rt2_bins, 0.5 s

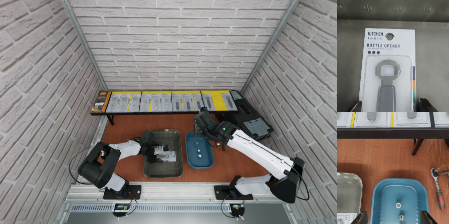R 290 -123 236, 66 4 -75, 5 -100 -1, 60. L 203 104 22, 3 -57 -82, -100 -6 1, 59. Camera -124 61 886, 63 -1 -78, 0 -100 1

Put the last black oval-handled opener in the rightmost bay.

0 119 124 122 127 128 129 82 128 128 128 128 128 128 83
